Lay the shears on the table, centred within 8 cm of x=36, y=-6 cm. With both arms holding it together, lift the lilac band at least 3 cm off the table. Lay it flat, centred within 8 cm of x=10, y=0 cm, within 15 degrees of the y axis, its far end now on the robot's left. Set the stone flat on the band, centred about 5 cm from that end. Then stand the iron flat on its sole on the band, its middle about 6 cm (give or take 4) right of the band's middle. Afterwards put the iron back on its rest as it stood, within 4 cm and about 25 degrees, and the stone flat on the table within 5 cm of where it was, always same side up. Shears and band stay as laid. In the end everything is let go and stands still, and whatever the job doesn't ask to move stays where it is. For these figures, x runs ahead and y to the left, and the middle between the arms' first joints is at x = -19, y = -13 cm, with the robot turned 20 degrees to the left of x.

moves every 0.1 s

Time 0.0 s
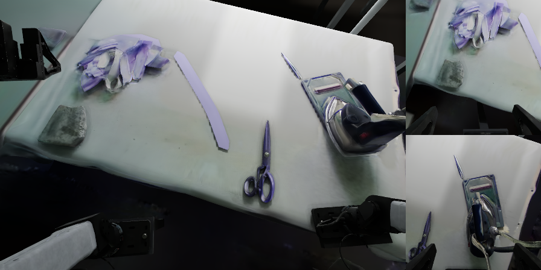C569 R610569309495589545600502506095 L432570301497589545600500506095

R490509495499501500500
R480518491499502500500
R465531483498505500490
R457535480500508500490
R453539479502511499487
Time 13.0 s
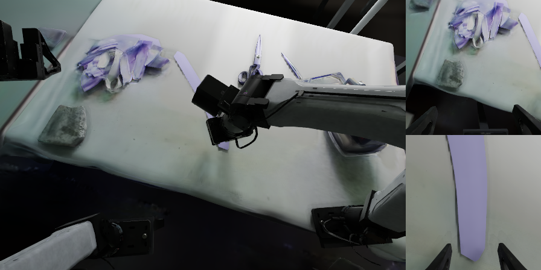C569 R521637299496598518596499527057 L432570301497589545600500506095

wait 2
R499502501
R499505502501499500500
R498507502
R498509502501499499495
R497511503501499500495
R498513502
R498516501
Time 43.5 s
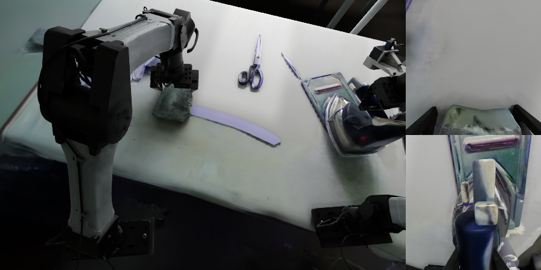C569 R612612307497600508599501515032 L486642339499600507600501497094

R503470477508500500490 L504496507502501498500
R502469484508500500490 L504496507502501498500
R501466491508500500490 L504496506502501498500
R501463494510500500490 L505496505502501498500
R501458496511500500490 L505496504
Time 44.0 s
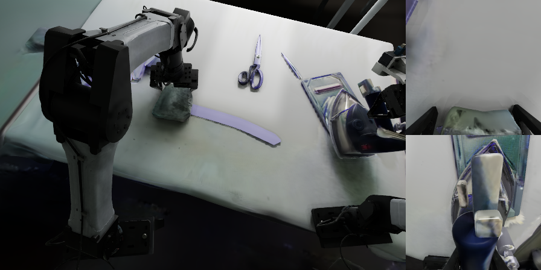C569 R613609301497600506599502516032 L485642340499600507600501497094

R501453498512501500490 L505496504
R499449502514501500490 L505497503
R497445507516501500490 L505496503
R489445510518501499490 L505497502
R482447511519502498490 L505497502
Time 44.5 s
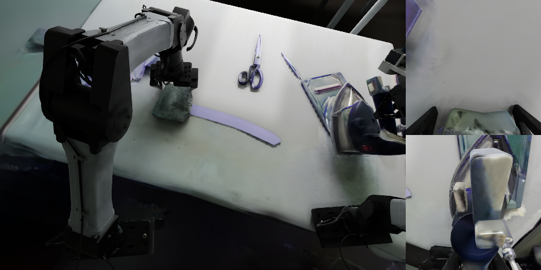C569 R612605298495600503599504516031 L485641341499600508600501497094

R470450510519503498490 L504498501
R461450508519505499490 L504498500
R469451508519506500490 L503499499
R470452509520508501490 L503499499
R469453511520509500490 L503499499
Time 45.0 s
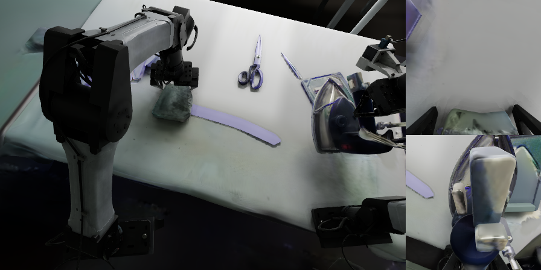C569 R597602298496600504598503518032 L486641341500600509600500497094

R474455512520509499490 L502499499
R469457513520508500490
R465460516519508503490
R463462518519507502490
R461465520518507503490
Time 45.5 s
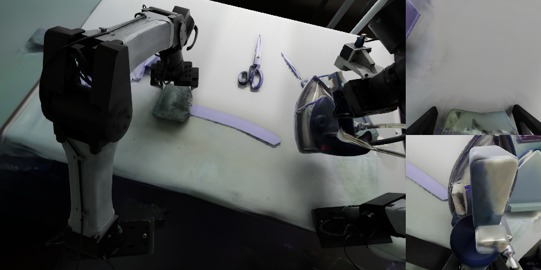C569 R582600296500600506598499518031 L486641341500600509600500497094

R460468522517507503490
R461468523517508503490
R460467525518508504490
R459466525519508504490
R459465525519507505490
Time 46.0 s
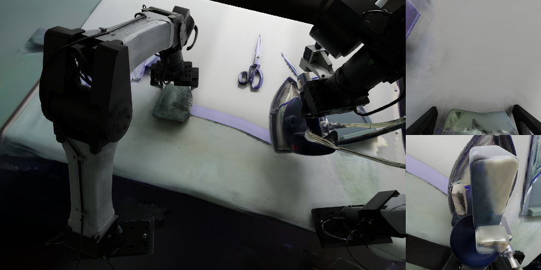C569 R564602297502600505598497517031 L486641341500600509600500497094

R458465524518507505490
R458465523517507506490
R459465522516507506490
R458464521516506506490
R458463520516506507490
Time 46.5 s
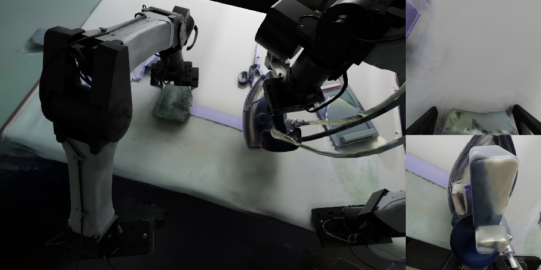C569 R546605300504600506599495516031 L486641341500600509600500497094

R459462518516506507490
R459462517515506507490
R459462516514506507490
R466461515514506507490
R473469514514506508490
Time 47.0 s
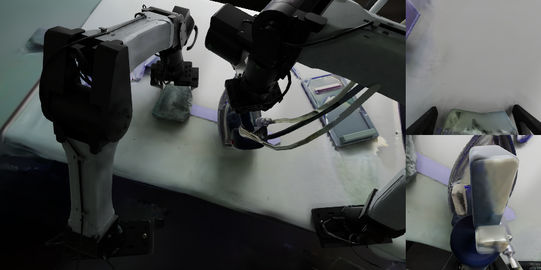C569 R529608302505600507598494517031 L486641341500600509600500497094

R480476512514506508490
R488483511513506508490
R491490511512506508490
R490495510511506509490
R490500505507504509490
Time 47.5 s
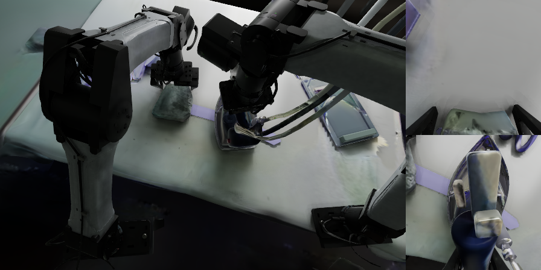C569 R528612306507599514599491513031 L486641341500600509600500497094

R491501503503503509490
R493501501501502509490
R498500503499502508490
R502502505497502507490
R502502503496502507490
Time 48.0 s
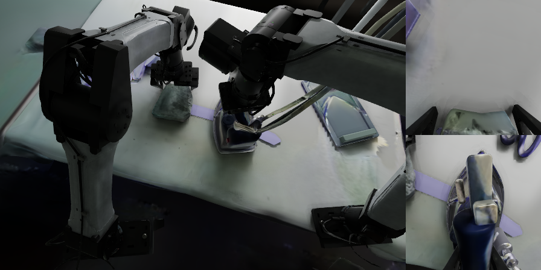C569 R528615308505599516599493513031 L486641341500600509600500497094

R503504504495502506490
R504506505496501505490
R504507505496501505490
R505507504496501504490
R504509505496502503490
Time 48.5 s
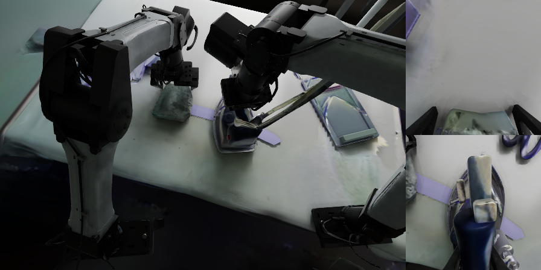C569 R528616310502599514599496513031 L486641341500600509600500497094

R504510506495502502490
R504511507495502502490
R504512508495502501490
R504511507496502501490
R504511506496502501490
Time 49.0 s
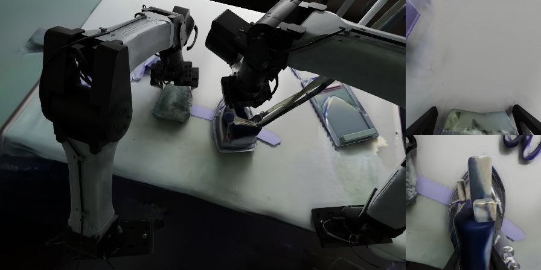C569 R528616311501599512599498513031 L486641341500600509600500497094

R504511505497502501490
R504511505497502501490
R504511505497502501490
R504510505497502500490
R504510504497502500490
R504510503
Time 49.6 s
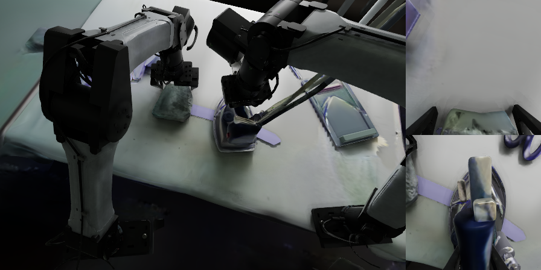C569 R528616311500599512599499513031 L486641341500600509600500497094

R504510503
R504510503
R501507500
R498504498
R498504498497501500519
R499504498498501500519
R500504498498501500517
hold
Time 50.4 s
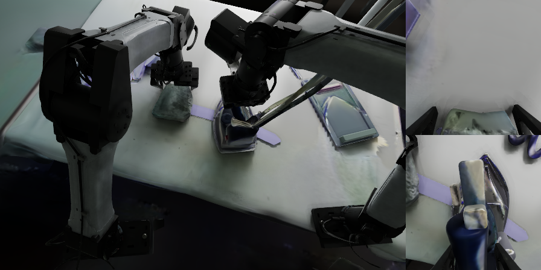C569 R527617311499600509599500513049 L486641341500600509600500497094

hold
hold
hold
hold
hold
hold
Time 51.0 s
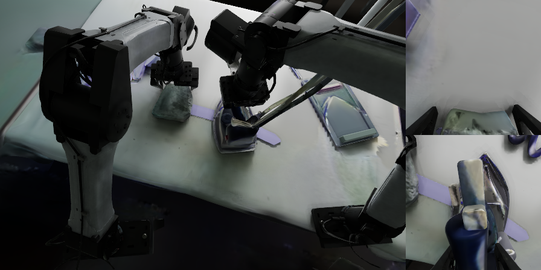C569 R527617311499600509599500512049 L486641341500600509600500497094

hold
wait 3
R500500500500500500460
R500500500500500500460
R503500500500500498469
R503500499500501498469
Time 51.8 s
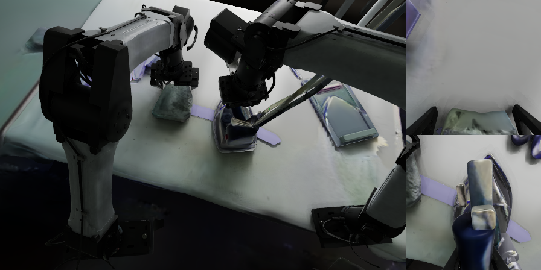C569 R527617311498600509599501512032 L486641341500600509600500497094

R503500499500501498469
R504495494
R504489489
R505483483502501499490
R507478478503501499490
R508473474504501499490
R508468471504501500490
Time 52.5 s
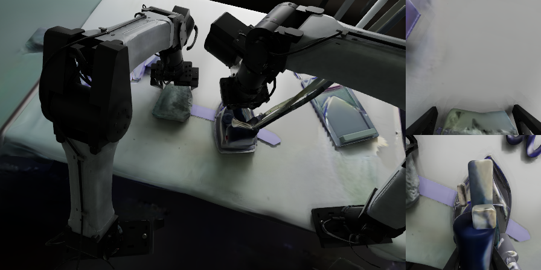C569 R528617310500599512600499510032 L486641341500600509600500497094

R506462472504499500490
R505456474504498501490
R503451477505497503490
R503445481506498504490
R502439485508498506490
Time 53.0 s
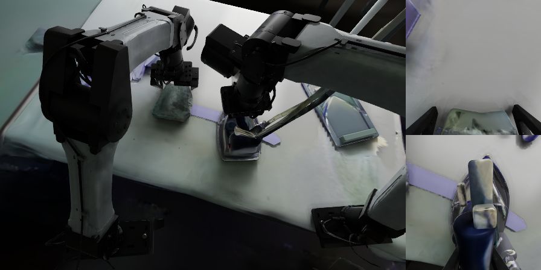C569 R529617304506599510599493509032 L486641341500600509600500497094

R500433489509498507490
R503429493510498509490
R505425497512498510490
R503429500513498511490
R514428502513498512490
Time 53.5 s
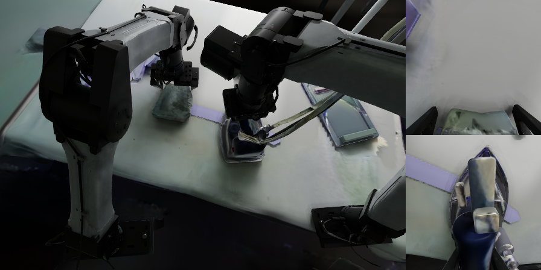C569 R531615301510599508599489510032 L486641341500600509600500497094

R514429502514498512490
R512430501514498512490
R522431501514497512490
R534432501513497511490
R530435500513497511490
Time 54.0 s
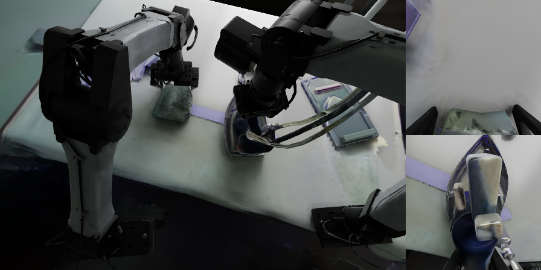C569 R537611301508599508599491510031 L486641341500600509600500497094

R535433501514497510490
R530434502515496511490
R535435502516495511490
R539435502516494511490
R537437502516494511490
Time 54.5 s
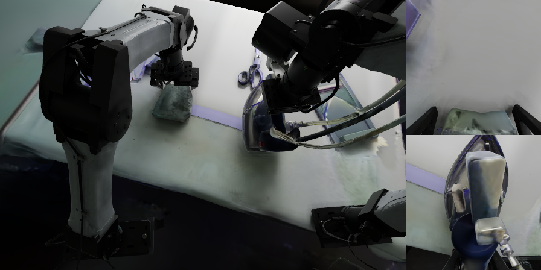C569 R551606302506600507599493510031 L486641341500600509600500497094

R541437503516494510490
R542439503517494509490
R537442503517493509490
R538444502517493508490
R539446502517492508490
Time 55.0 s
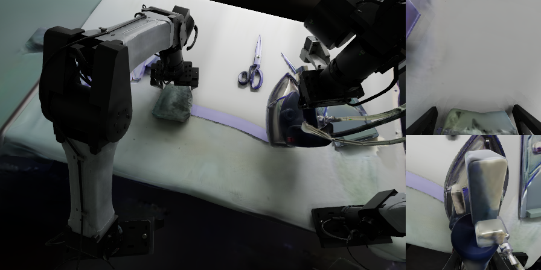C569 R567601302504600507599495509031 L486641341500600509600500497094

R535449503517492508490
R537451504517493507490
R539452505517493506490
R539454505518493506490
R540456506518493505490
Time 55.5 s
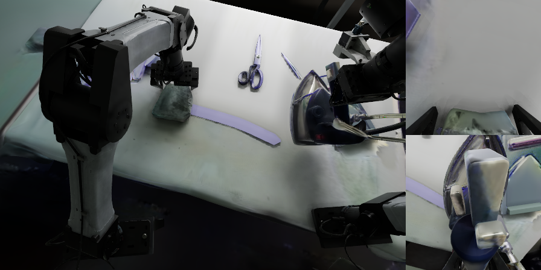C569 R584598303502600505600498508031 L486641341500600509600500497094

R541457505518492504490
R539458506518492504490
R539460506518491504490
R538460507519491503490
R537460507519491502490
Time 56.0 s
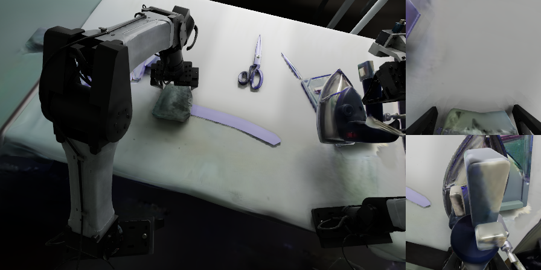C569 R603598304499600503600501507031 L486641341500600509600500497094

R537462508519490501490
R537464509519491501490
R527464510519491500490
R516476512517491499490
R508488515516491499490
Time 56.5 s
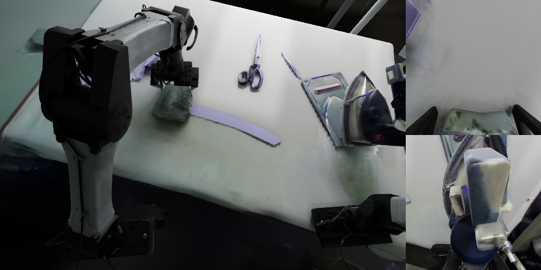C569 R618598302498600503600501508031 L486641341500600509600500497094

R500497515515492500490
R498501516514493500490
R498496518515495499490
R499494518515496499490
R499500519514496499490
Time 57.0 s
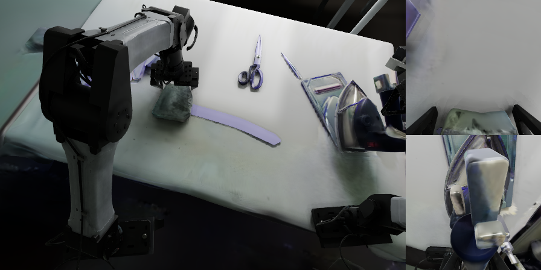C569 R618605300498600501599502512031 L486641341500600509600500497094

R499506520512496499490
R498508524511496499490
R498509529510497500490
R498509533509497500490 L501500497
R498511536508498500490 L501500493
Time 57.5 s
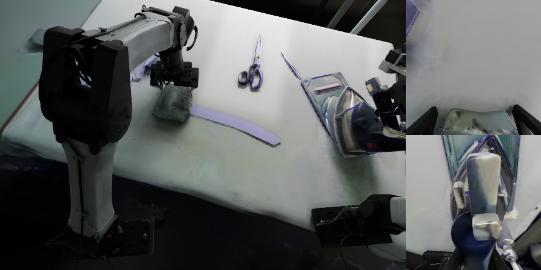C569 R617608302499600502599501514032 L486641341500600509600500497094

R499513537507498500490 L502500491
R500514535507499500490 L504499493
R501511527506499500490 L503499496
R502509521504499499490 L502500497
R502510519503499498490 L501500498
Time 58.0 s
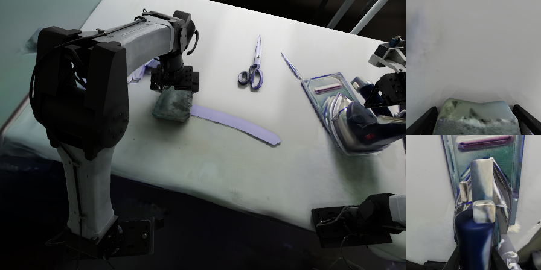C569 R615612309496600504599503514032 L486641337501600508600500496094

R502511519503499498490 L502500497
R503510517503499498490 L501500498
R503510516502498498490
R503510515502498498490
R503512517501498498490
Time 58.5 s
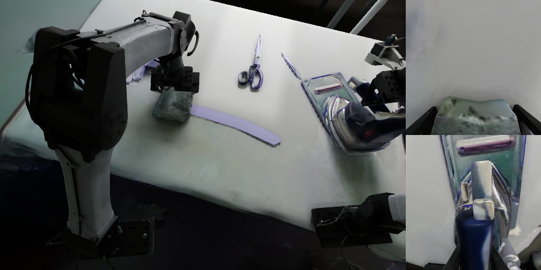C569 R615613311496600503599503514032 L487641336501600509600499496094

R503513518502498498490
R503513518503499498490
R503513518504499498490
R504513518504499498490
R504513518504499498490
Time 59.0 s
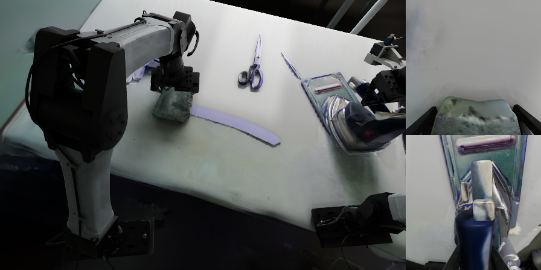C569 R615613311496600501599503514032 L487641336501600509600500496095

R504513518504499498490
R504513518504499498490
R504513518504499498490
R504513518504499498490
R502507509504499498490 L501500499500500500460
R500500500504499498490 L501500499500500500460
R500501501504499498521 L501500499500500500460
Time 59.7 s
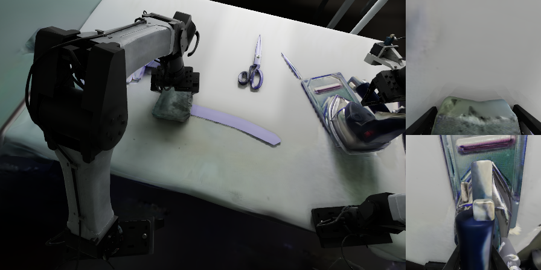C569 R615613311496600502599503514032 L487641336500600509600500497094

R500501501504499498521 L501501499500500500460
R501501502503499498520 L501501499500500500460
R499497505504499499500
R498496506505498500500
R497496506505498500500
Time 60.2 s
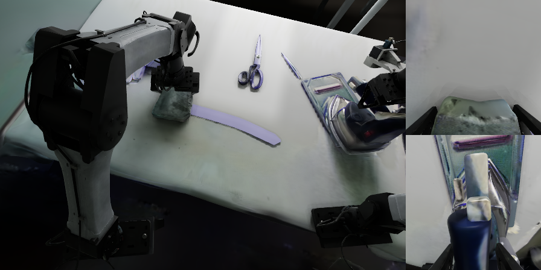C569 R616614311499600502599501514052 L486641336500600509600500497094

R497496505504498500500
R498485506506498500500 L500491498
R497476507507499501500 L500482497
R495464509509499501500 L500468495
R494455512511499502500 L500454494
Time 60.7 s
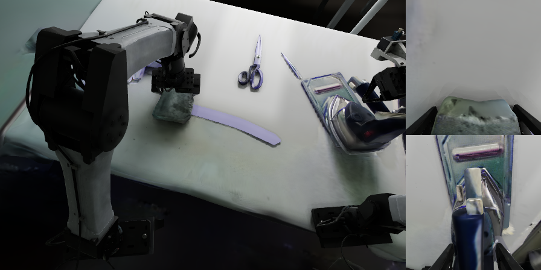C569 R616608313500600510599498514052 L487641334499600506600501496094

R484452509512497503510 L484443495
R474453505513494505510 L468433500504499498490
R466460502513493505515 L444438500507498497490
R465464501512493505510 L424449497506498498490
R470472502510495505510 L412465491504499499490
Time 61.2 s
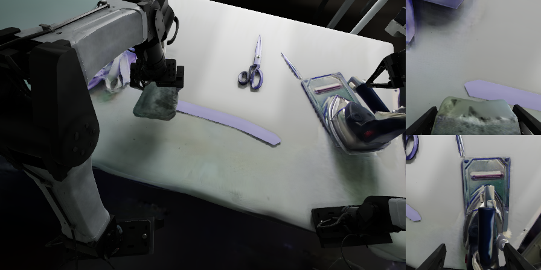C569 R607593315496597525598498522072 L472628330500600506600500501094

R476477503509497505505 L413477489
R485485503506499504500 L418482490503503500490
R491489503504500503500 L421481492505504500490
R495492504503500502500 L422479496507505499490
R496493505502500502500 L420479498508505499490
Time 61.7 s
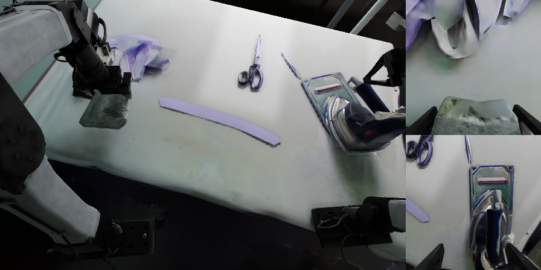C569 R604590314494595529597499523075 L438628323500600503600500506094

R496493505502499502500 L421481498508505500490
R496493505502499502500 L423483497507505501490
R496495504 L434488498506506501490
R497499502 L443493500505506501490
R498501500 L462505506505506501490
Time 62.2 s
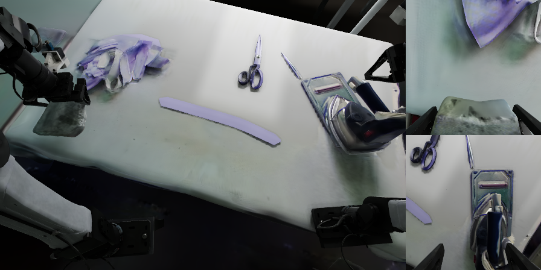C569 R603587316493595532597500524075 L412628317500600505600499508094

R499502500 L477516511505506501490
L487521512505505501490
L492523509504504501490
L492519508504502501490
L490515509504502501490
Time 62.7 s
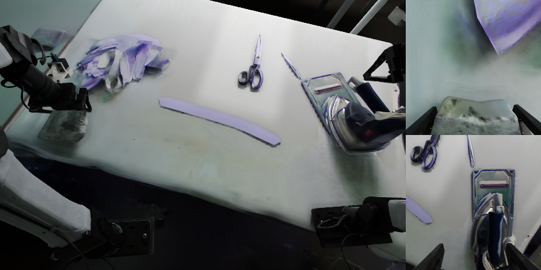C569 R602588316492595531597500524075 L410638317501600505600498505094

L489511511505502502490
L489510510504502502490
L490506509504501502490
L490502507503501501490
L490498507503501501514
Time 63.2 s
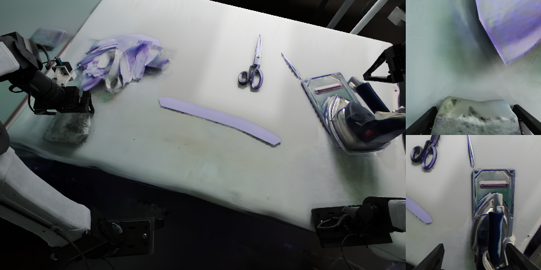C569 R602588316492595531597500524075 L410642318501600507600499504094

L491498507503501501500
L491498507503501501500
L491498507503501501500
L492498507
L493499506
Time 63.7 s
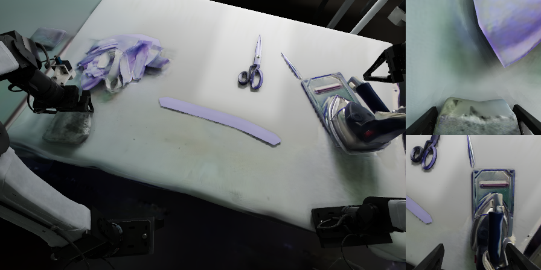C569 R602588316492595531597500524075 L409641319501600508600499503095

L494500504
L495501501
L496502500
L497503500
L498503500
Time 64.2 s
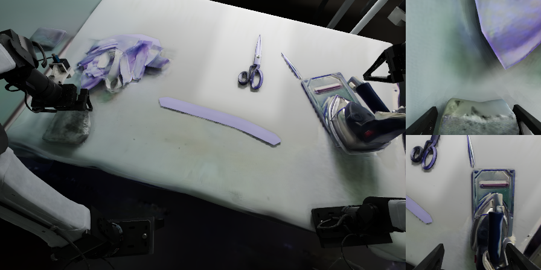C569 R602588316492595531597500524075 L409641320501599510600498503095

L498503500
L498503500
L499503499
L499502499
L499502498
L500502498
L500502498
L500501498
L500501498
L500501498
L500501498
L500501498
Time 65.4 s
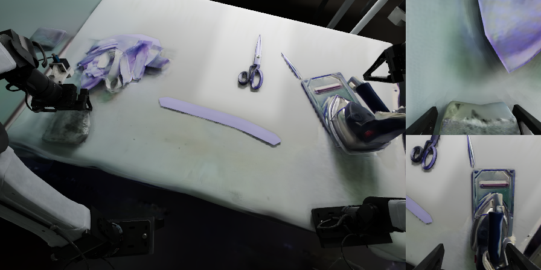C569 R602588316492595531597500524075 L408641320501599510600499503095

L501501498
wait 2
L500493501
L500487504
L500476505
L501466505
L504458498504500499500
L507452491508501498500
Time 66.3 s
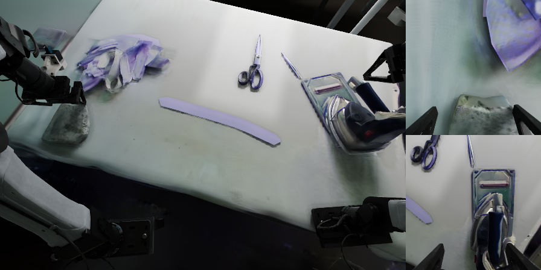C569 R602588316492595531597500524075 L406634322498599510600502504095

L509448486511501498500
L510445486514502498500
L513456489513503497500
L515467491511503496500
L515481495507504495500
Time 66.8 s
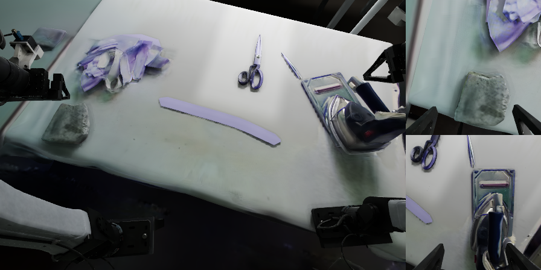C569 R602588316492595531597500524075 L404619317495597522600504506095

L515488498505504495500
L514491500504504496500
L514491500504503496500
L513491500503503496500
L513491500504503496500
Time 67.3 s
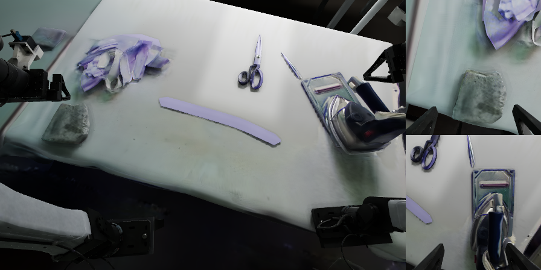C569 R602588316492595531597500524075 L405618316497597523600502505095

L511491500503503497500
L509492500503502498500
L505496501
L503500501
L501502500
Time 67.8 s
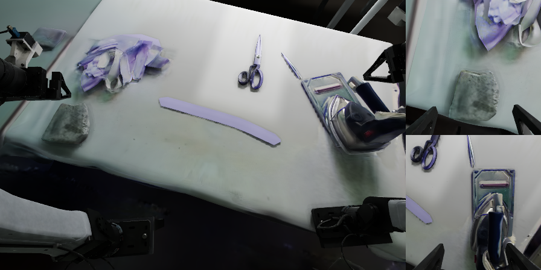C569 R602588316492595531597500524075 L407616316500596527600499504095

L500502500
hold
hold
hold
hold
